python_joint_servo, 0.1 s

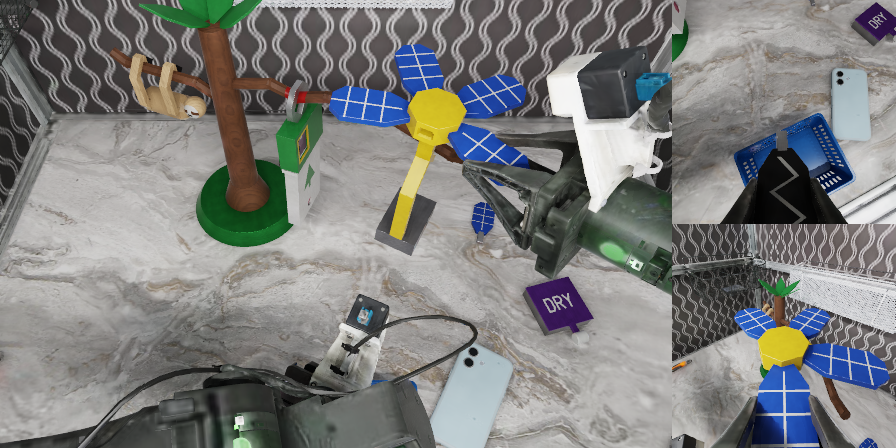R joints 25 56 70 -26 -19 -5, 273 -121 413, 71 68 -19, 69 -72 2, 36. L joints -76 84 68 -47 -28 -44, 161 -15 177, 55 -27 -79, -43 -90 1, 36. Camera 0 4 714, 57 0 -82, 0 -100 1
right.servo_j([0.431, 0.970, 1.223, -0.452, -0.330, -0.083])
right.gripper.move(0.036)
left.servo_j([-1.329, 1.463, 1.189, -0.820, -0.493, -0.771])
left.gripper.move(0.036)

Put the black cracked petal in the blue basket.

right.servo_j([0.333, 0.892, 1.216, -0.592, -0.396, -0.107])
right.gripper.move(0.000)
left.servo_j([-1.339, 1.529, 1.164, -0.852, -0.416, -0.823])
left.gripper.move(0.000)
